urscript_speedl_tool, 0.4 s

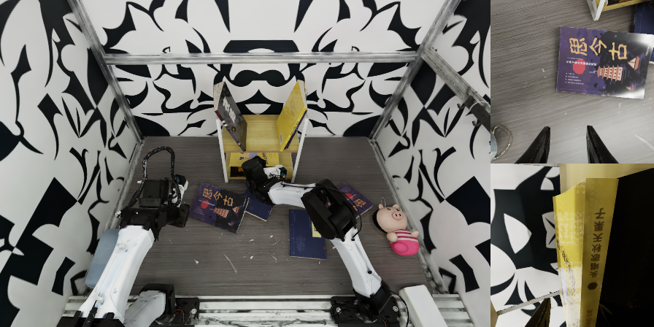R 52 815 654, 4 37 93, -1 93 -37, 34. L -207 740 387, 16 83 54, 96 -1 -27, 34. Camera 891, 0 78 62, 100 0 0

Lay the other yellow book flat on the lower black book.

speedl(in_tool([0.004, 0.032, -0.098, -0.01, 0.02, 0.00]), a=5) # right
rq_move(159) # right
speedl(in_tool([0.000, 0.000, 0.000, 0.00, 0.00, 0.00]), a=5) # left
rq_move(160) # left
